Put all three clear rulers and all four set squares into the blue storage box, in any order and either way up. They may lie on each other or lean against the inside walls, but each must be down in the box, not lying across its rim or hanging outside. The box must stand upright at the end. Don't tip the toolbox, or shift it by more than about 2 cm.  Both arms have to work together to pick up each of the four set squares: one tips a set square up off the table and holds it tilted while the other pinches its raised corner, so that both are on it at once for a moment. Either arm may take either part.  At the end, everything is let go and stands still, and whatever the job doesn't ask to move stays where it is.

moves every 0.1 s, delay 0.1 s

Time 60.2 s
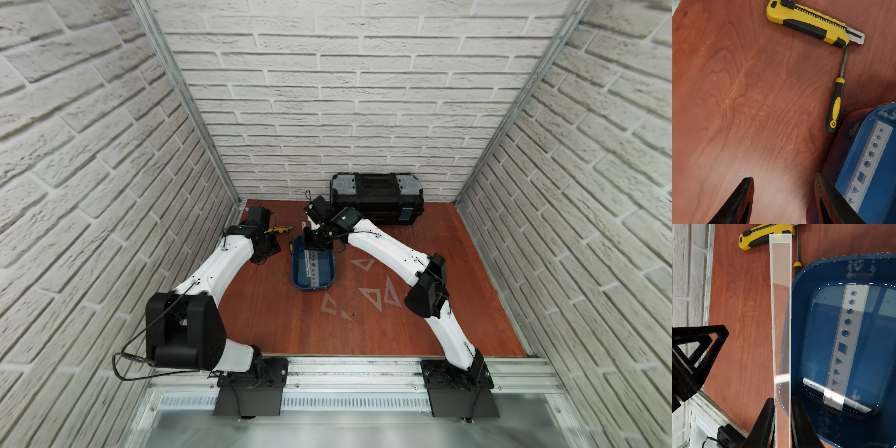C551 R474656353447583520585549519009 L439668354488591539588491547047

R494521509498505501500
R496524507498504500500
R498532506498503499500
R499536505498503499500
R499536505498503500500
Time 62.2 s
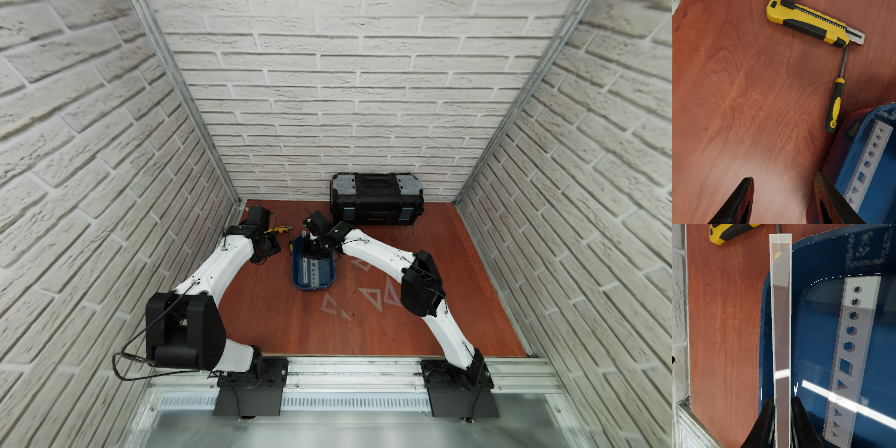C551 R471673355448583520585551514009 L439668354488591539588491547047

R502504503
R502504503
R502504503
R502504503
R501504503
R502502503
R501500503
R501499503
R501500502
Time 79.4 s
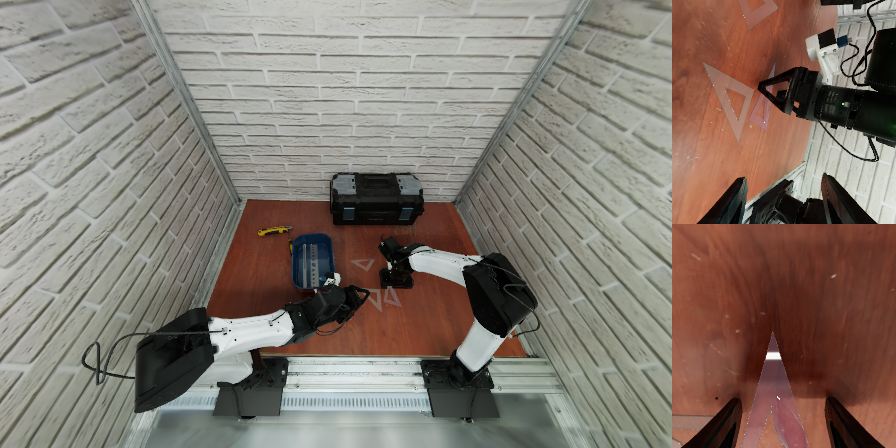C551 R555699334502600503600498500056 L524669312575549544543413525056

R505512487494500497490
R506514486494500497490
R507516484493500496490
R508516483493500495490
R508516484493500495490
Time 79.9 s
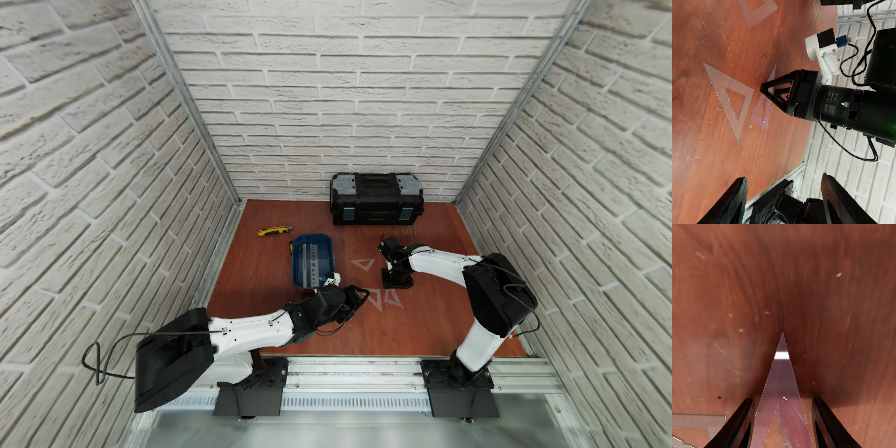C551 R555699333501600503600499500038 L524669312575549544543413525056

R509516484493500495490
R509516484493500495490
R509516484492500495495
R508516484492500495495
R508516484492500495495
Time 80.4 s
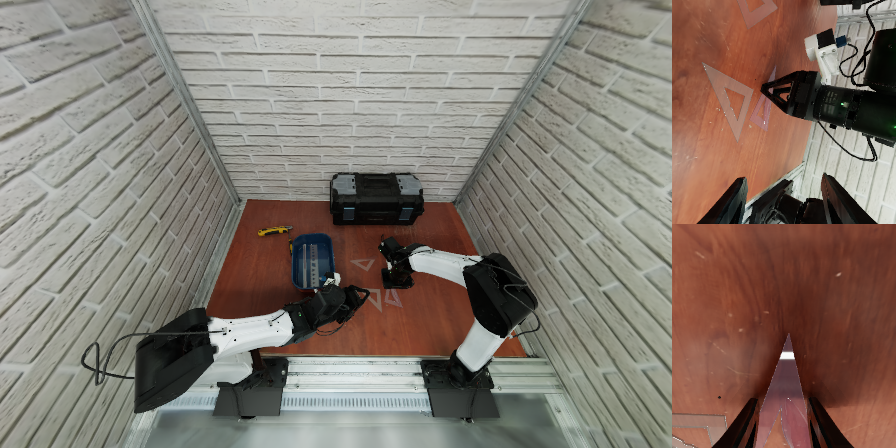C551 R555699333501600503600499500033 L524669312575549544543413525056

R508516484493500495505
R508516484493500495500
R509516484492500495500
R509516484492500495500
R504508492496500498500
R499499499500500500500
R498496499
R498494500501500501500
R497487501500501503500 L505504503
R497481502499502505500 L509507506
R495478502496504509500 L519515512500501500500
R493477503494506513500 L528522518500502501500
R492482502494505512500 L528514518
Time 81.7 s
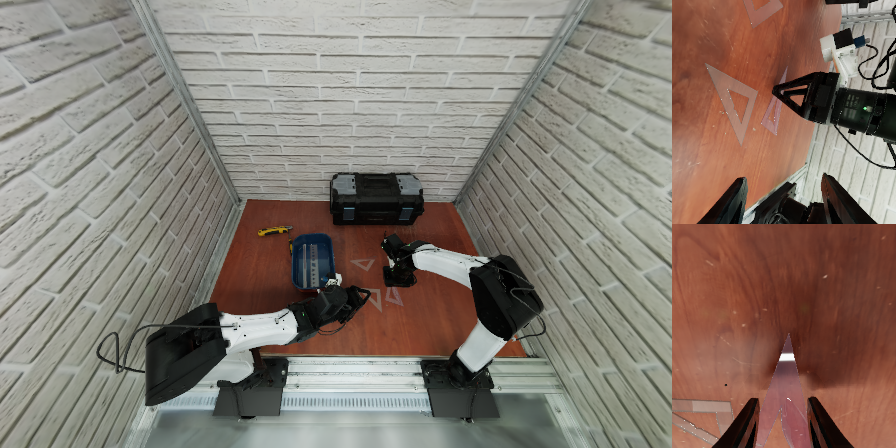C551 R555695334498600502600503497033 L526674313574551543544414526056

R490487499491506515500 L533506520503503496500
R489490497488508517500 L536504522504504495500
R489492498489507515500 L530504519503504496500
R489496497487508516500 L522504516502503497500
R488500495484509518500 L516500513502502497500
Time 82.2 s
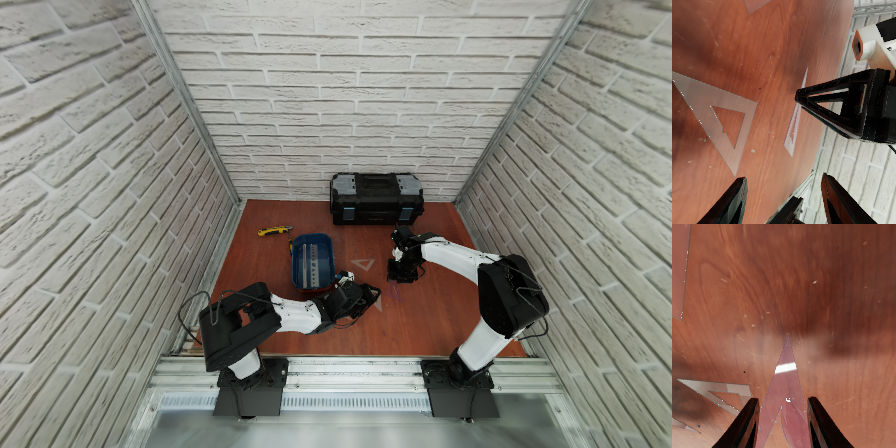C551 R555690336482598495598517487033 L536681318575552541545414525056

R489504494483510518500 L514499511502502498500
R490504495484510517500 L510500509
R488502496488507513500 L506500507
R488500497491505511500 L505500507
R489498498494503508500 L505500507
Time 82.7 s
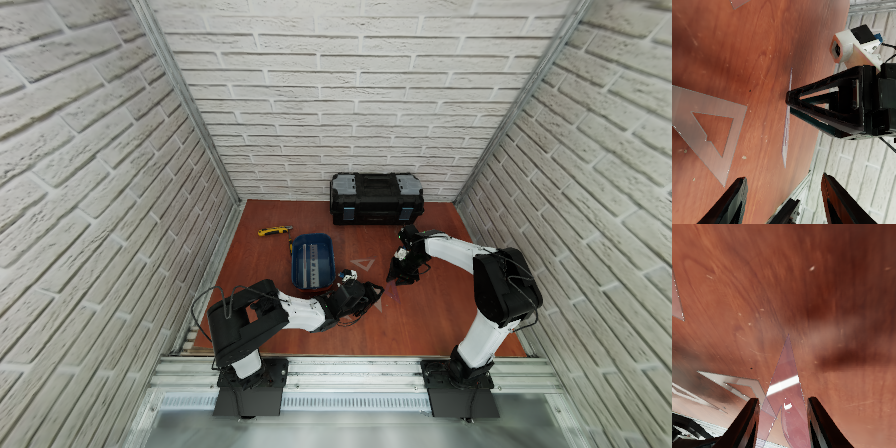C551 R555692335466593484592529475033 L539681319576550541544413524056

R491499498495503506500 L504501507
R493500498495502504500 L504501507
R494500498495502503500 L504501507
R494500499495502503500 L507502508
R494500499496502503500 L511504510
